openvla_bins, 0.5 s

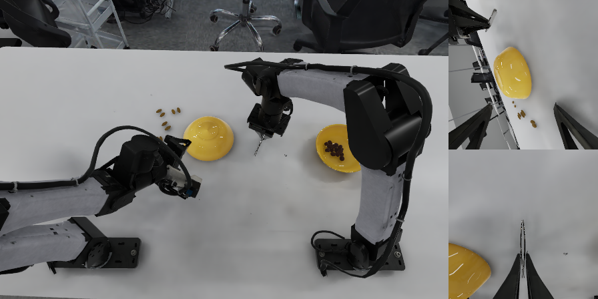R 115 -41 792, -1 46 89, 90 39 -19, 7. L -116 20 739, 48 -25 84, -39 80 46, 91. Camera 715, -1 -46 -89

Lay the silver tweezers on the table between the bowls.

128 128 129 128 129 127 5 128 128 128 128 128 128 254
